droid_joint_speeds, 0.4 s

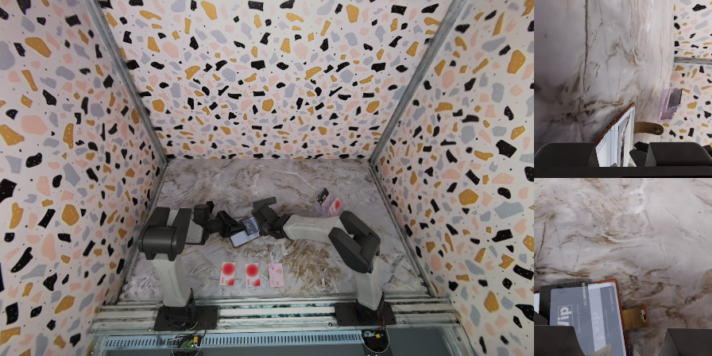R joints 52 116 73 -10 21 28, 325 37 18, 64 21 -74, 29 -96 -3, 23. L joints -4 110 34 35 49 -58, 324 131 26, 45 -78 -43, 23 -37 90, 12. Camera -133 61 883, 66 -4 -75, -3 -100 3

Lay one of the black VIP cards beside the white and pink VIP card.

[0.00, -0.01, -0.01, 0.01, -0.01, -0.01, 0.67, 0.04, 0.07, -0.09, 0.33, 0.11, -0.10, 1.00]
